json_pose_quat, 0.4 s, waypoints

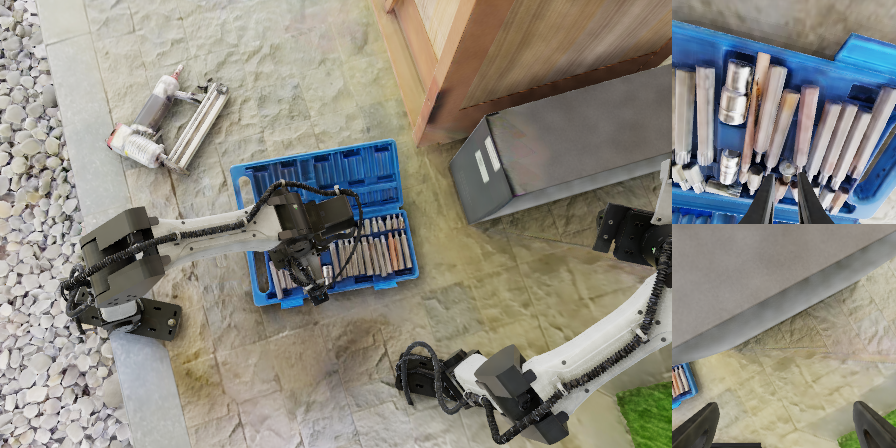R 268 -474 331, 50 0 -87, -1 -100 0, 94. L 175 11 52, -4 -2 -100, -58 81 1, 17. Camera 13 -91 1136, 21 4 -98, 20 -98 0
{"right": {"position": [0.268, -0.474, 0.331], "rotation": [0.002, 0.967, -0.003, 0.256], "gripper": 0.094}, "left": {"position": [0.175, 0.011, 0.052], "rotation": [0.025, 0.305, -0.952, 0.004], "gripper": 0.017}}

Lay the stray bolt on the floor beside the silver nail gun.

{"left": {"position": [0.175, 0.013, 0.037], "rotation": [0.025, 0.306, -0.952, 0.004], "gripper": 0.016}}
